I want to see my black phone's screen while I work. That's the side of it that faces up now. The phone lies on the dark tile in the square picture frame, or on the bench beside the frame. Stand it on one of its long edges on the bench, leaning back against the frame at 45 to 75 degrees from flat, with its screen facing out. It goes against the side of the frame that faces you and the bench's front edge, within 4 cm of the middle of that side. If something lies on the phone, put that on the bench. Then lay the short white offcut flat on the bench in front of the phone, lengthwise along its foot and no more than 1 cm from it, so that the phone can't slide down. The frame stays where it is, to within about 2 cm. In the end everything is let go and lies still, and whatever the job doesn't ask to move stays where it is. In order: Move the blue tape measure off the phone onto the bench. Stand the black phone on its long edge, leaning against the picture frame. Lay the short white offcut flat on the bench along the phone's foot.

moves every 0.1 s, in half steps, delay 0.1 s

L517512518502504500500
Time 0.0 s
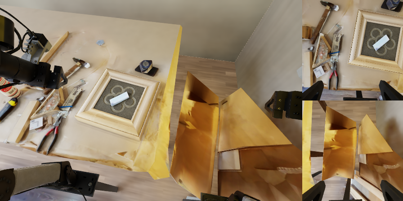C558 R597599304511587548598498482092 L419602333506589546599501485092

L534524538504506499500
L547536556504508497500
L554538567506508497500
L551538575510506497500
L537524557510502499500
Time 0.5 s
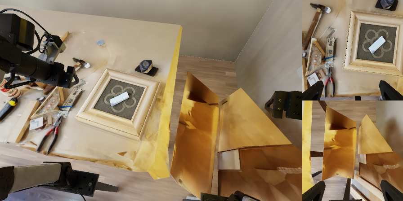C558 R597599304511587548598498482092 L427608339510589545598499479092

L537520557512502498500
L541522563512504498500
L551534571510506497500
L539528557508504497500
L539526557508504497500
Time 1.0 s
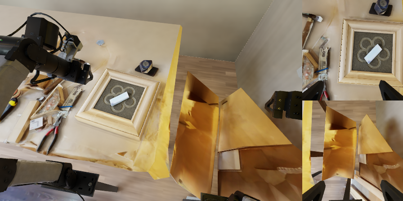C558 R597599304511587548598498482092 L435615349513587547596499474092

L543524560510504497500
L554532569510506497500
L542528554508504497500
L542528554508504497500
L545526558510506497500
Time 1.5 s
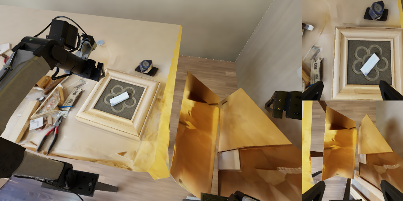C558 R597599304511587548598498482092 L443621359517586548595499469092

L556534569510508497500
L544526554508506497500
L545520556510506497500
L549514562514506496500
L561522574514508496500
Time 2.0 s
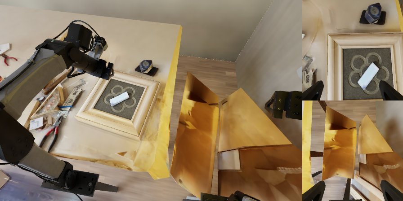C558 R597599304511587548598498482092 L451630368520585548593499464092

L549512562512506496500
L550506565513506494500
L553500569517506493500
L564508580517510493500
L553508561513508494500
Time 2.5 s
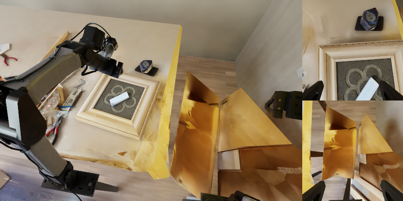C558 R597599304511587548598498482092 L460637378523584550592499460092

L553510559511508494500
L556508563513510494500
L566510577515512494500
L555510559513510494500
L557514556511512494500
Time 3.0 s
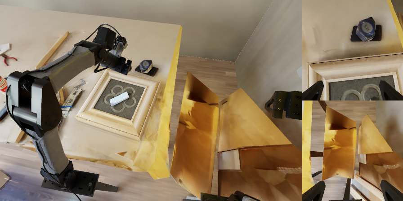C558 R597599304511587548598498482092 L467643387525582551590499457092

L559514558511512494500
L571516572513516494500
L560514554511514494500
L560520550509514495500
L562520554509514493500
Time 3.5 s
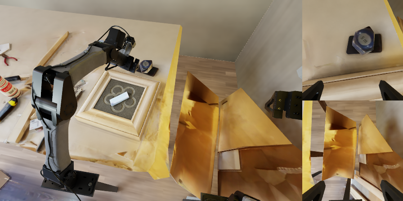C558 R597599304511587548598498482092 L475650397528581552589500454092

L570520565511516492500
L560522548509516495500
L554524535507514495500
L549516531507512495500
L550508535507512493500
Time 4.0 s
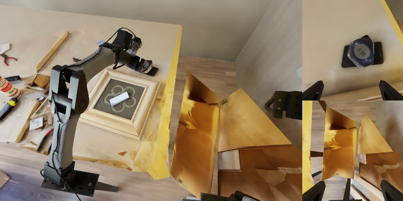C558 R597599304511587548598498482092 L482656405530579553587500450092

L547510532507512495500
L540512523505512495500
L535514515504510497500
L534512513501510496500
L534510513501510496500
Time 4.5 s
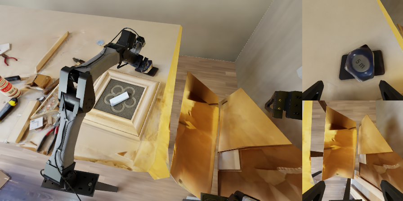C558 R597599304511587548598498482092 L486658411532577555586501448092

L534512509502510498500
L531518506500510498500
L528518500498510498500
L524516497498508498500
L519512493496508499500
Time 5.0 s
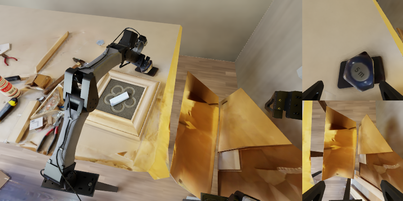C558 R597599304511587548598498482092 L488659414534575556585501448092

L519510493498508498500
L519510493498508498500
L519510493498508498500
L517510493498508500500
L512508496
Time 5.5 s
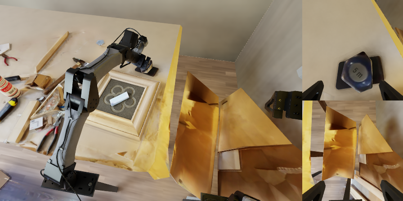C558 R597599304511587548598498482092 L489659413535576555584500446092

L506504497
hold
hold
L496498501
L496498503
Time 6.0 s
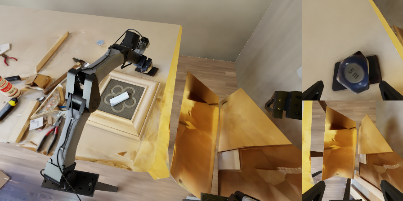C558 R597599304511587548598498482092 L491661413536576554583500444092

L496496503
L498496502
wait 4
L508520511500506498500
L515534522502512498500
L517538520502514498500
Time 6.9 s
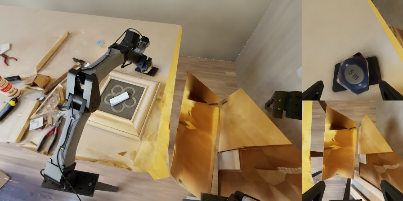C558 R597599304511587548598498482092 L492660414538575554582500443092

L513548508498514500500
L508542503498512500500
L507530507500510500500
L505524507502508498500
L503516506
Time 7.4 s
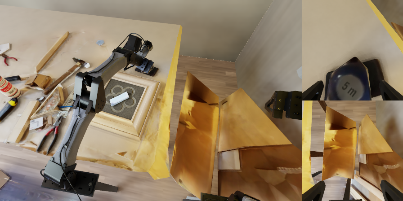C558 R597599304511587548598498482092 L495669416542575551577500437092

L499516504
L499518506
L497524508
L497530508
L499532508
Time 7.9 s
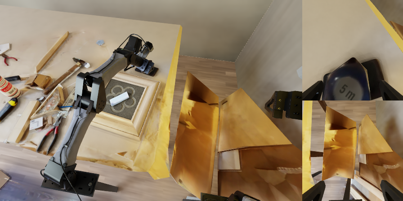C558 R597599304511587548598498482092 L496670415543576550577499436092

L497524508
L497520507
L497520507
L497520505
L497520505
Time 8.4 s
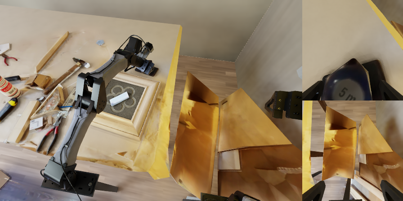C558 R597599304511587548598498482092 L496671416543575550577499436092

L497518505
L497516505
L494512503
L494506503
L494500503
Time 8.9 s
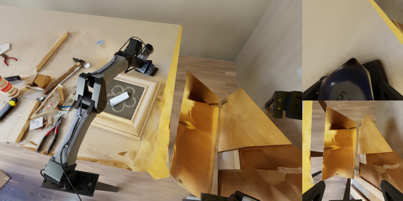C558 R597599304511587548598498482092 L496674416543575550576499435092

L497494505
L498494502
L500494502
L502496500
L500496500
L500496500
L502496500
L502496500
L502496500
L500496500
L500496500
L500496500
L500496500
L500496500
L500496500
L500496500500500500460
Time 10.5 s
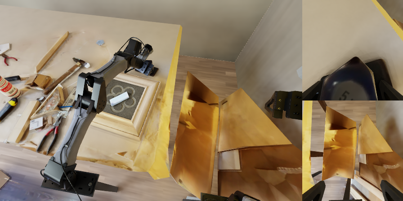C558 R597599304511587548598498482092 L496674416543575550576499436092

L500496500500500500460
L500496500500500500475
L500496500500500500484
L502496500500500500484
L502496500500500500483
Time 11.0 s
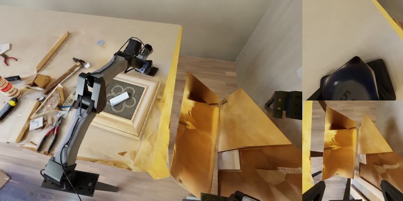C558 R597599304511587548598498482092 L495674416543575550576499436065

L495470493
L488446488
L460438492500492500490
L433430498500486500490
L418424508502482500490
L407426526506476497490
L404430534510474497490
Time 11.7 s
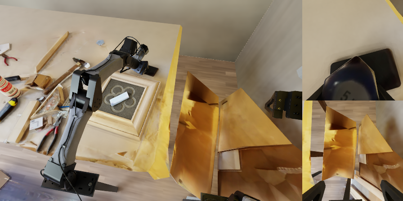C558 R597599304511587548598498482092 L487674415540578548579498439066

L408434536510472497490
L411432539512470498490
L409432542514470498490
L407432542516470498490
L405432544516468498490
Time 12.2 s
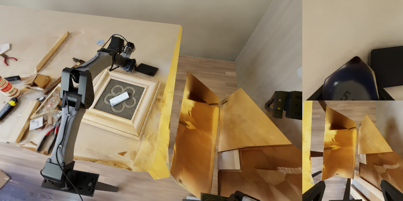C558 R597599304511587548598498482092 L469675419532580551587497450066

L406426550518468497490
L408422552520468497490
L417434557520474499490
L432444558520480499490
L446454556520484499490
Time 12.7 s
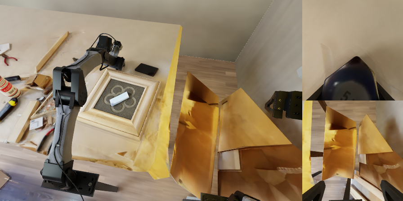C558 R597599304511587548598498482092 L452674424524579556593498464066

L458484545512486500490
L466518531504488501490
L477522522502490502490
L484520514500492502490
L488508514504492501490
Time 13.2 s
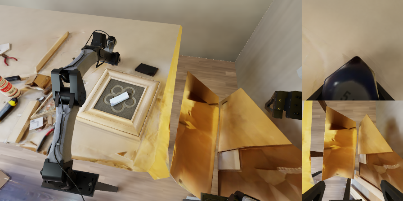C558 R597599304511587548598498482092 L446674430522577560595499467066

L490502518506494501490
L490504518506494501490
L490510518506492501490
L490510518506492501490
L489504520508492501490
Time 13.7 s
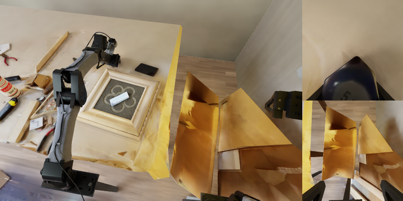C558 R597599304511587548598498482092 L446676430522577559595498467066

L491498520508494501490
L491498520508494501490
L491498520508492501490
L489498520508492501490
L490498518508494501490
L490498518508492501490
L490498516506494501490
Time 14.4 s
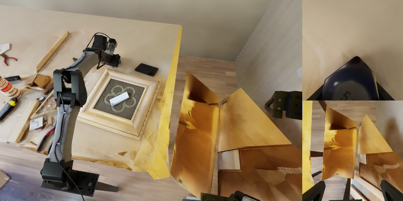C558 R597599304511587548598498482092 L446676431522577560595499467066

L492498511504494499490
L493498507
L495498505
L496498503
hold
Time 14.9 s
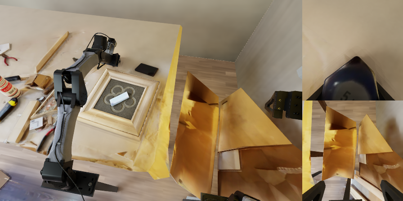C558 R597599304511587548598498482092 L445676432521575563595499470066

hold
hold
L500500500500500500521
L500502500500500500521
L496462488500502500516
L494428471
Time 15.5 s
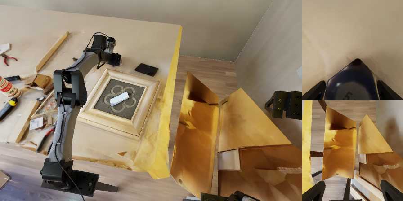C558 R597599304511587548598498482092 L445675433520574564596499470085

L523420460498512500500
L554410456500524500500
L565414460502526500500
L585442459500534498471
L610474454496540499471
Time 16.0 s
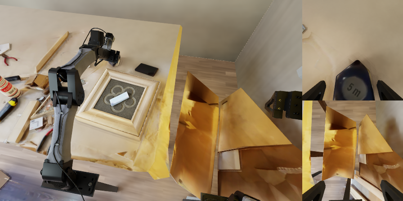C558 R597599304511587548598498482092 L445667433522572566595501468078

L622490452496544499484
L631496453495544497471
L627504455497544496471
L616510461497540496485
L605526469498534498479
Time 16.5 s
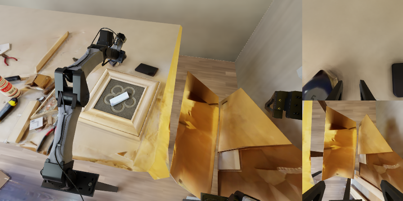C558 R597599304511587548598498482092 L464665429535570562587501450028

L593542474496530499479
L583556472494526499491
L573558471492522499500
L563546473494520499500
L551534476496518499495
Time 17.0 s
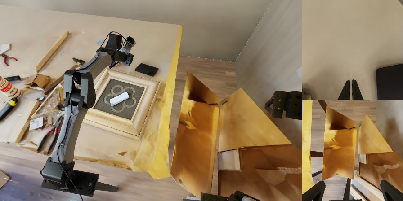C558 R597599304511587548598498482092 L473671428540570559582501443005

L541528478496516499495
L537524478496514499500
L535528477496514499500
L535534475494514499500
L534534473494514499500
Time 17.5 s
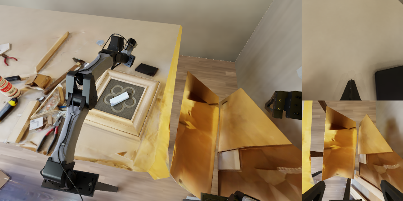C558 R597599304511587548598498482092 L475672429542568561582501442000

L532544469490514501500
L532554467488514502500
L531556465488514502500
L531552465488514502500
L531546465488514502500
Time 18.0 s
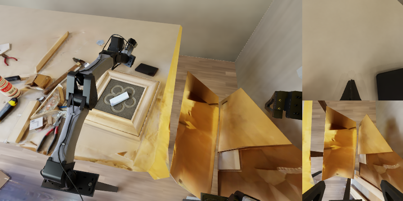C558 R597599304511587548598498482092 L475673430542567561582502442000

L531542465488514502500
L531542465488514502500
L531542465488514502500
L528538468488512502500
L521530475490508501500
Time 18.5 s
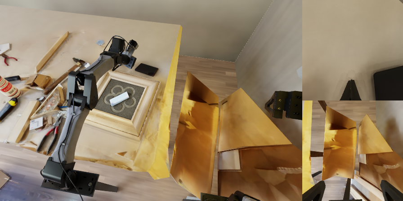C558 R597599304511587548598498482092 L477675428543568559580501440000

L510518482494504501500
L498512488
L495512491494500501500
L492512487492498501500
L492512487490498503500
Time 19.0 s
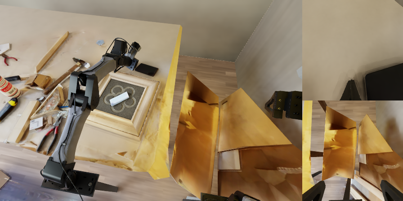C558 R597599304511587548598498482092 L480677427546567558578501437000

L494506487490498503500
L496498486492498503500
L506496483492500501500
L516498482492500501500
L531498477492502501500
L548498471494504501500
L562498469494506501500
L564498468494506501500
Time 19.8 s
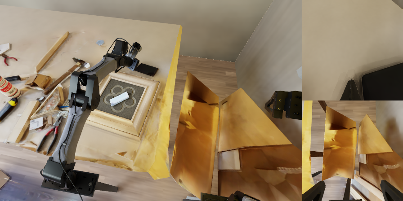C558 R597599304511587548598498482092 L483677426547567557577501436000

L555498472494504501500
L539498478
L538498480
L540498480494502499500
L545498477494502499500
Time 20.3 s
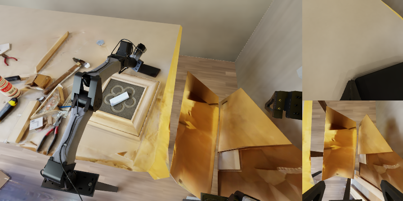C558 R597599304511587548598498482092 L488677424548567556575502434000

L549498477495504497500
L549498477495504497500
L547500479495504497500
L540498482495502497500
L532498485495500497500
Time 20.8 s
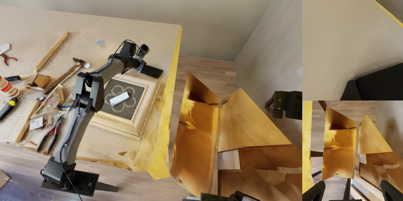C558 R597599304511587548598498482092 L492677422549568555574502432000

L527498488495500497500
L527500488495500497500
L527500488
L527498488
L525498488
L519500491
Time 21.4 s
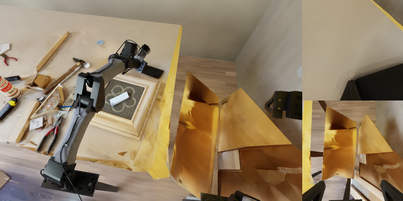C558 R597599304511587548598498482092 L494677421549568555574501433000

L510498497
hold
hold
hold
hold
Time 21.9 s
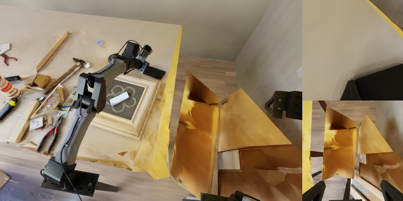C558 R597599304511587548598498482092 L496677420549569554574500432000

L512500498
L521500493500498500500
L536500485500496500500
L547500479500494500500
L538500484500494502500
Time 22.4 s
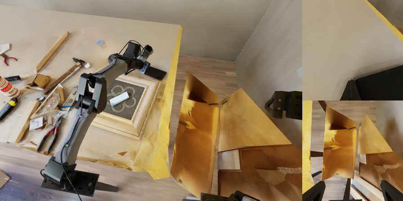C558 R597599304511587548598498482092 L500677419550569553574498433000

L531500487501492504500
L518500495501490504500
L508500499501488504500
L508500499503490504500
L510500499503492504500
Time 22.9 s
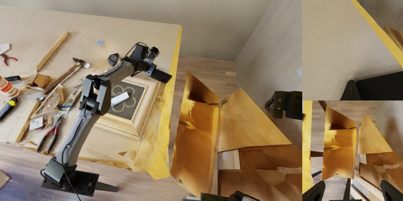C558 R597599304511587548598498482092 L506677416548570553576498435000

L512500496503494504500
L517500493503494504500
L521500493503494504500
L521500491503496504500
L515502494
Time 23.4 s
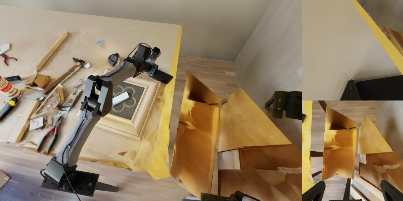C558 R597599304511587548598498482092 L509676415547570554577498436000

L504504499
L498504502
L496504503
L496504503
L496504503
L496504503
L496504503
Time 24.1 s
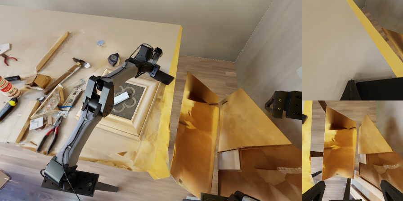C558 R597599304511587548598498482092 L510676414546570555577499436000

L496504503
L496504503
L496504503
L496504503
L498502502
hold
L498502502
L498502500
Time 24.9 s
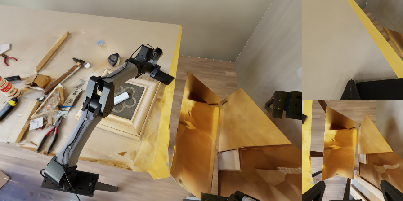C558 R597599304511587548598498482092 L510676414545570556578500437000

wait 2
R486512518502492500500 L490488501
R471526537502486502500 L480474503
R456538557504478501500 L470452490500500500514
R452538570508476503500 L459430480498500500509
R454538575510478503500 L451408471498500498506
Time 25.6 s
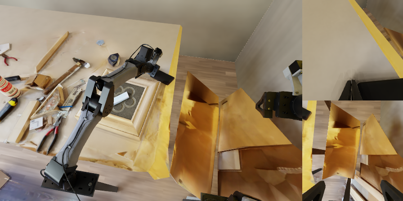C558 R592604308506588547600498490092 L509677413544570556578500438007

R453538580513478504500 L452390463500502500507
R451538582513476504500 L452368463504504497509
R449536582513476506500 L454350464508504497506
R465520564513482504500 L467356479509506495510
R463522562511480504500 L457366466502508502510
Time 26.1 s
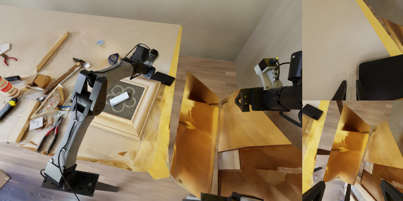C558 R584613320498587550600500505092 L503672404542575551578499437019

R455526565513478504500 L448382465499510508506
R444536575511472504500 L435394453496512513500
R441544577509470507500 L430396450494512515508
R443542581511470506500 L428396448494512515508
R443538577513470506500 L430398450494514515500
